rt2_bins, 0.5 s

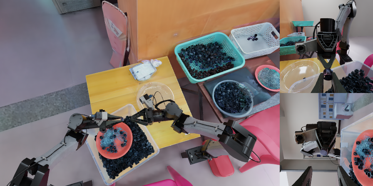R 239 -48 203, 14 99 0, 3 0 -100, 44. L 251 15 205, -17 -99 3, -99 17 1, 15. Camera 51 -28 966, 37 -10 -92, -26 -96 0

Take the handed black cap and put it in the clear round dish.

0 128 138 129 127 127 128 130 128 128 128 128 128 128 228
